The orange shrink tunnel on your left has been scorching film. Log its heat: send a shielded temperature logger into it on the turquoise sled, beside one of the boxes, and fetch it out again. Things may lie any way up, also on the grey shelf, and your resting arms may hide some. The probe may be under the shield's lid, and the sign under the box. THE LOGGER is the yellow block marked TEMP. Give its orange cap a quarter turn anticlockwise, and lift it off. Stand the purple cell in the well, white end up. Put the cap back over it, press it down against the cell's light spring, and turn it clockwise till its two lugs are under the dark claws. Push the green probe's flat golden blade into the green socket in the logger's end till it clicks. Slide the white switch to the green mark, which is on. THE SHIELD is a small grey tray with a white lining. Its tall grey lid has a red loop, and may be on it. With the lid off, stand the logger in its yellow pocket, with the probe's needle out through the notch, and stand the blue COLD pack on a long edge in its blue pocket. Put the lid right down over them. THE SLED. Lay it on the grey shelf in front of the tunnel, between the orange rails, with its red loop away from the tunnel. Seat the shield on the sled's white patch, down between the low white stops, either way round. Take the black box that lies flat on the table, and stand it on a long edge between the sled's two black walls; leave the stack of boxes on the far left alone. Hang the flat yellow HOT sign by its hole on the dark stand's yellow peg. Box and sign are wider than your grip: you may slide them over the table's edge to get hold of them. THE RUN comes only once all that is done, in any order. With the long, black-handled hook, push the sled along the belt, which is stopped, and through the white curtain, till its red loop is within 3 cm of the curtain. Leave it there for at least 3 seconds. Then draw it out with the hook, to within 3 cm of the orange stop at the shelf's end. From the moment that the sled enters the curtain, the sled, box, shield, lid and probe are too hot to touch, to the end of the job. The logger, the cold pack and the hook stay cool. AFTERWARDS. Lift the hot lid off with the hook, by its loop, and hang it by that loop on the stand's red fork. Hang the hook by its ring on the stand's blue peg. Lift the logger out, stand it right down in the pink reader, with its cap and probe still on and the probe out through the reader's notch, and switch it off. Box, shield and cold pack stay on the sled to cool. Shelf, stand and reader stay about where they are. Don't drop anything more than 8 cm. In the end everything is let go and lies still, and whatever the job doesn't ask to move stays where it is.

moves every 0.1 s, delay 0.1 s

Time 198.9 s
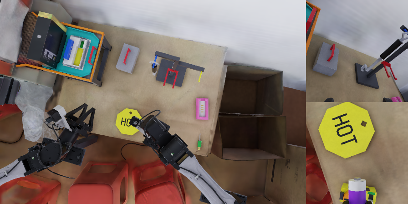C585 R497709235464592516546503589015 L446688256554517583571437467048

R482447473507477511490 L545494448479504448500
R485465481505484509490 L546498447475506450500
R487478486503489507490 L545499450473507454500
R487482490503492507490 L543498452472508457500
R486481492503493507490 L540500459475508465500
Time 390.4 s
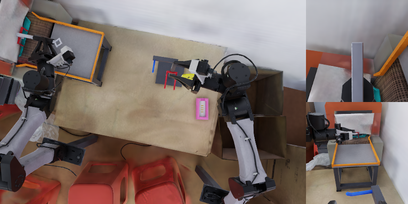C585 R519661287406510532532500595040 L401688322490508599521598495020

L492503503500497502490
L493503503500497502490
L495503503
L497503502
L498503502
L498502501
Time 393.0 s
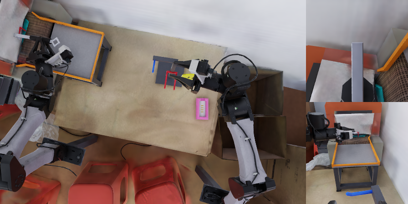C585 R519661287406510532532500595040 L399687322487506599520598496020

L504499500
L504499500
L504499500
L504499500
L503499500
L502499500
L502499500
L502499501
L502499501
L502499501
L501499500
L501499500
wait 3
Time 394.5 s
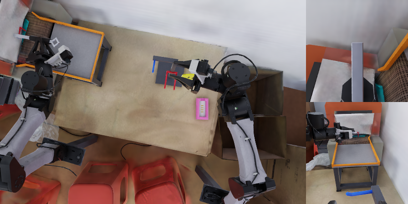C585 R519661287406510532532500595040 L399687322486506599520598496020

hold
hold
hold
hold
hold
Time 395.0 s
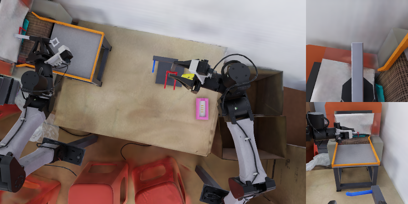C585 R519661287406510532532500595040 L399687322487506599520598496020

hold
hold
hold
hold
hold
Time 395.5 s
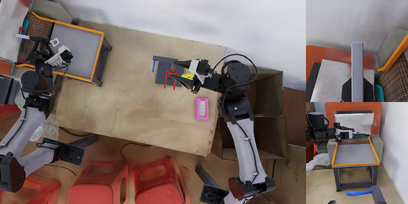C585 R519661287406510532532500595040 L399687322487506599520598496020

hold
hold
hold
hold
hold
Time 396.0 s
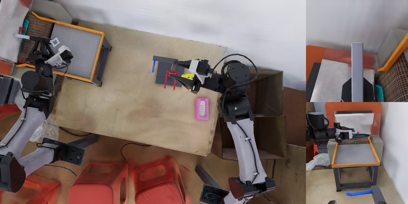C585 R519661287406510532532500595040 L399687322487506599520598496020

hold
hold
hold
hold
hold
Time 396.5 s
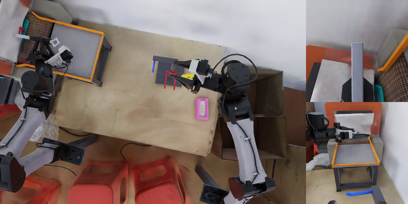C585 R519661287406510532532500595040 L399687322487506599520598496020

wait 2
L503502500499499501490
L505504499497497501490
L507503498497496501490
L508501498497495501490
L513501496497494501490
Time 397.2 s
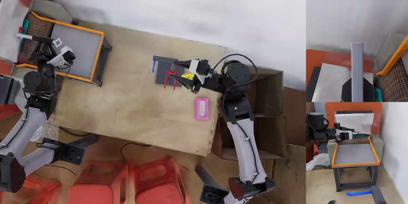C585 R519661287406510532532500595040 L402687322488506599520598496020

L521500495497495500490
L532500492497497500490
L537499491498500500490
L538498490498501500490
L536497489498501500490
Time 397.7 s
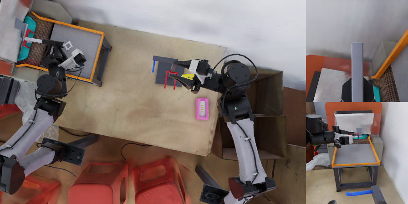C585 R519661287406510532532500595040 L412688318486507599519598496020

L535497488498502500490
L536497487499503501490
L536496486499504501490
L537495485499505501490
L537496484499505500490
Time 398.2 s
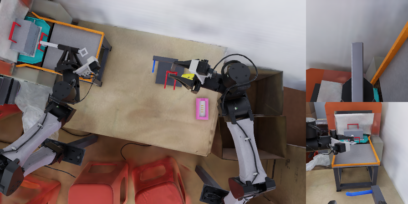C585 R519661287406510532532500595040 L426688313492508599519598494020

L537496484499505501490
L538496484499506501490
L539496484499506501490
L539496485499506501490
L540496485499506501490
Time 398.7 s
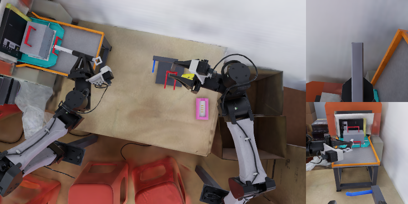C585 R519661287406510532532500595040 L440688306500507600519598493020

L542496487499506501490
L543497487498506501490
L544500489498506502490
L544503489498505503490
L542504491498504503490
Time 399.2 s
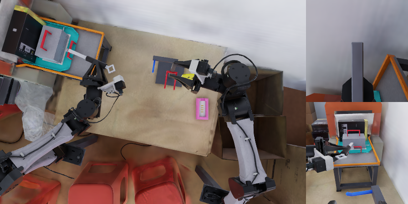C585 R519661287406510532532500595040 L453686299508506599520598492020

L538504493498503503490
L530503496498502503490
L527504497498502503490
L525504497498501503490
L525504498498501503490
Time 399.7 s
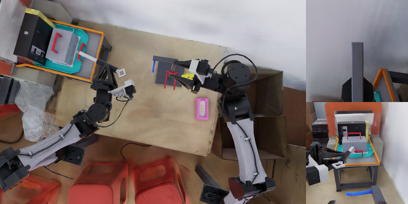C585 R519661287406510532532500595040 L462686296511506599520598492020

L525504497498502503490
L524504498498503503490
L523504498498503504490
L524504498498503504490
L525504498498504504490
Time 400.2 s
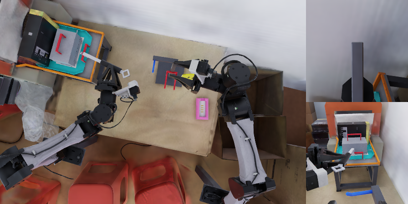C585 R519661287406510532532500595040 L466686295511506599520598492020

L524504498498504504490
L521504498498503504490
L519505499498503504490
L517505499498503504490
L516505500498503504490
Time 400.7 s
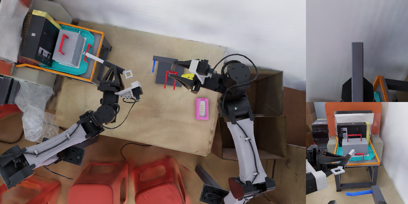C585 R519661287406510532532500595040 L468686295511506599521597491020

L516505500498503504490
L516505499498503504490
L514504499498503504490
L511504498499503503490
L507503499499502502490
L504502500
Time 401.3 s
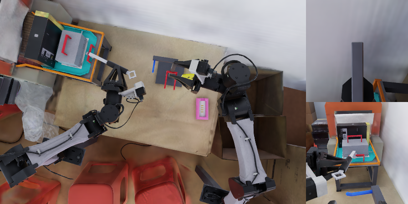C585 R519661287406510532532500595040 L471686295512508599518598490020

L502501500
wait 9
L501504501
L499507503499500501490
L499511504499500502490
L497512506499499502490
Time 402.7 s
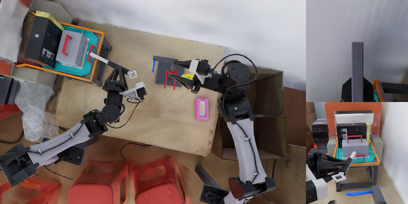C585 R519661287406510532532500595040 L472687295513509599516598489020

L495513506499498503490
L493513507499497502490
L489509506499495501490
L484504507500492501490
L481501507501491500490
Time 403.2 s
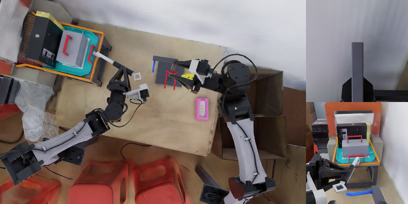C585 R519661287406510532532500595040 L476692295519512597512598485020

L480501507501490500490
L484501504501491500490
L488501502501492500490
L493501499501494500490
L497501497501495500490
L497500497501495500490
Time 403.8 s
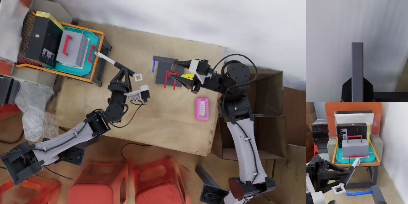C585 R519661287406510532532500595040 L477692294521513597511598485020

L496499499501494499490
L495498501502494499490
L494497501502494499490
L494497501502494499490
L495495501502494499490
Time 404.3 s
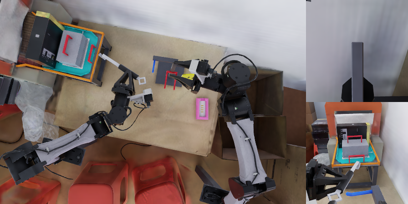C585 R519661287406510532532500595040 L481693291524513596510598484020

L493495503502493498490
L490495504502492499490
L487496505502492499490
L487496505502492499490
L487496505502492499490
L487497505502492499490
L487497505502492499490
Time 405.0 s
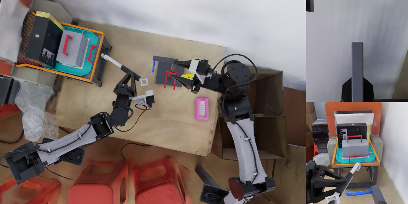C585 R519661287406510532532500595040 L482693290525513596510598484020

L488497505502493499490
L490498504501494499490
L493499502501496500490
L496500501
L498501501
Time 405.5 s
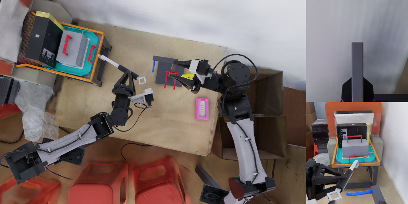C585 R519661287406510532532500595040 L480692291520511597512598486020

L499501500
hold
L500502500
L500502500
L500502500
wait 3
L500502500
L499490501502498503490
L498477501505496505490
L500467502508496505490
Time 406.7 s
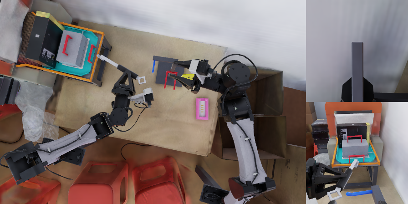C585 R519661287406510532532500595040 L480691291519510598511599487020

L501458502509497503490
L494464503509498503490
L486472504508498503490
L481478503507498503490
L477482503506499503490
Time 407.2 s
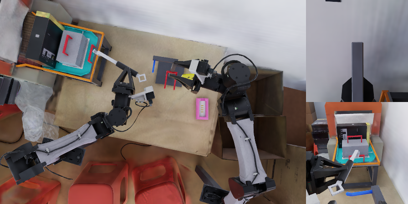C585 R519661287406510532532500595040 L480685293517504599504600495020

L478484501505499502490
L482484500504500500490
L486485499504500499490
L486488499503501499490
L486489499
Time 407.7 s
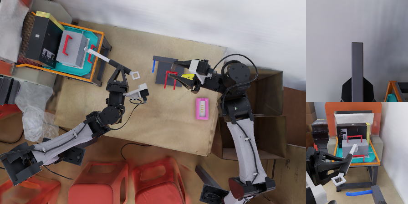C585 R519661287406510532532500595040 L473684295513502599499600498020

L486489499502501499490
L489487498503501499490
L493486497502502498490
L495487497502502498490
L496487497502502498490
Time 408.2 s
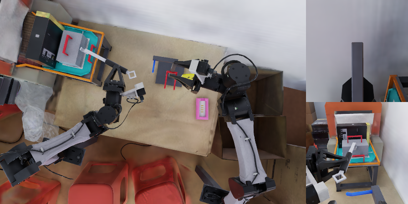C585 R519661287406510532532500595040 L470685295511502599497600499020

L496488497502502498490
L496488497502502498490
L497489498502502498490
L499492499
L501498500
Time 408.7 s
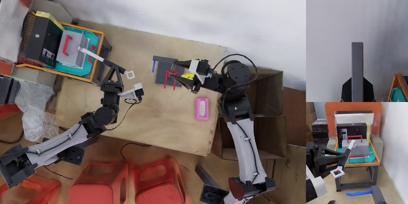C585 R519661287406510532532500595040 L469681294512500599499600500020

L501502500
L501502500
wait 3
L496502503500499500490
L491503506499498500490
L488504508499496501490
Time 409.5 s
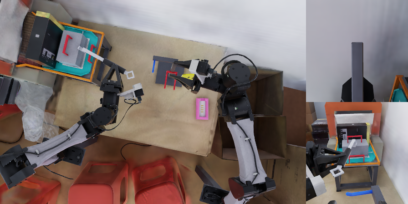C585 R519661287406510532532500595040 L469681295513499599499600501020

L487504509499496501490
L487503508499496501490
L486504508499496501490
L486503508499496500490
L486502507499496500490
